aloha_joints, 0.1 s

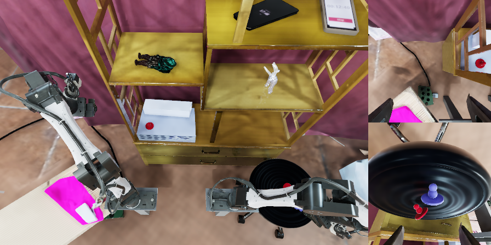R joints -102 125 90 -76 -14 34, -24 -543 17, 32 29 -90, -66 75 1, 65. L joints 40 89 111 -89 19 37, 275 381 311, 49 -1 -87, -1 -100 0, 92. Camera -163 -16 983, 49 1 -87, 2 -100 -1
[0.706, 1.556, 1.934, -1.550, 0.339, 0.645, 1.00, -1.776, 2.188, 1.568, -1.330, -0.247, 0.596, 0.71]

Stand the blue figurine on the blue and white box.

[0.706, 1.556, 1.934, -1.550, 0.339, 0.645, 1.00, -1.773, 2.188, 1.557, -1.320, -0.247, 0.598, 0.72]
